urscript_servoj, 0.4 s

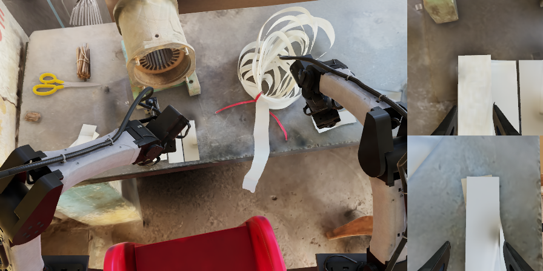R joints 15 137 107 -66 32 96, 444 -372 21, 5 -52 -85, -98 -17 5, 59. L joints -45 118 79 -33 -22 -48, 361 132 40, 48 6 -88, 12 -99 0, 40. Camera -1 8 866, 41 -1 -91, -1 -100 0
servoj([0.2565, 2.3965, 1.8726, -1.1522, 0.5527, 1.6719]) # right
rq_move(92) # right
servoj([-0.7777, 2.0536, 1.3801, -0.5759, -0.3777, -0.8349]) # left
rq_move(144) # left

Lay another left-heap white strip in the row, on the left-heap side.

servoj([0.2616, 2.4208, 1.8765, -1.1567, 0.5491, 1.6900]) # right
rq_move(89) # right
servoj([-0.7796, 2.0878, 1.3828, -0.5748, -0.3754, -0.8340]) # left
rq_move(157) # left
